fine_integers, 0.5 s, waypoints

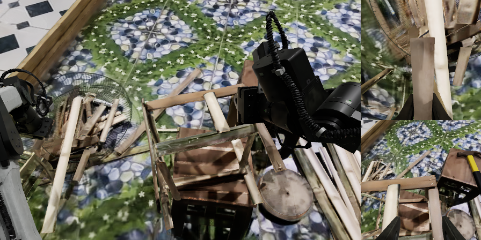R 328 -109 518, 76 14 -64, 11 -99 -8, 54. L 476 499 192, 13 9 -99, -18 -98 -11, 22. Camera -48 61 961, 59 -3 -80, -6 -100 0
32807,-10896,51807,-27357,-980,-12802,5444,47621,49947,19229,-30225,2825,-1793,2211

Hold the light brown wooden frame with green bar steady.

34156,-12995,48220,-28488,-1939,-11330,5534,43256,40239,32799,-31608,314,-2444,1844
